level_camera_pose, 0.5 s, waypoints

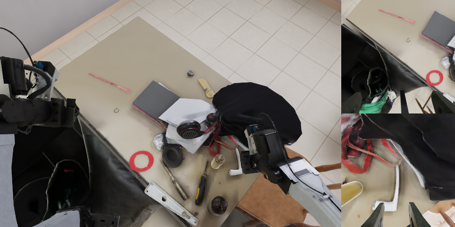R 278 763 209, -6 92 40, 99 1 13, 34. L -286 535 273, 5 87 49, 100 -1 -8, 92. Camera 847, 2 90 44, 100 -2 0
R569691302494592540599501513034 L429634318505587549600499492092

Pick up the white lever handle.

R567708313495591541599500511034
